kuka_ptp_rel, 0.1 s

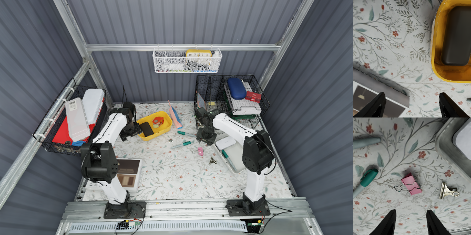R joints 29 111 92 -69 -3 57, 321 -113 103, -2 5 -100, -46 -89 -4, 40. L joints -3 101 85 -65 -6 -32, 358 304 129, 15 8 -99, 51 -86 1, 73. Camera -123 55 895, 63 -1 -78, -2 -100 0

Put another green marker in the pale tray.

R: PTP_REL {A1 1.34, A2 3.62, A3 4.79, A4 -0.64, A5 -0.64, A6 7.71}
R: GRIP(40.2)
L: GRIP(72.3)
